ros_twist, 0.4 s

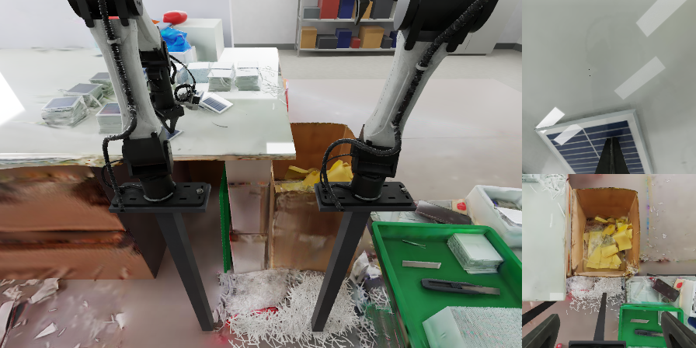R 272 -272 1104, 47 -1 -88, 1 -100 1, 92. L 298 290 797, 8 5 -100, -70 -71 -10, 0. Camera -413 4 1205, 77 0 -64, 0 -100 0

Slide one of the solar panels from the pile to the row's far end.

right_twist: {linear: {x: 0.000, y: 0.000, z: 0.000}, angular: {x: 0.00, y: 0.00, z: 0.00}}
right_gripper: {position: 0.093}
left_twist: {linear: {x: -0.057, y: 0.087, z: 0.002}, angular: {x: -0.01, y: 0.01, z: -0.01}}
left_gripper: {position: 0.000}
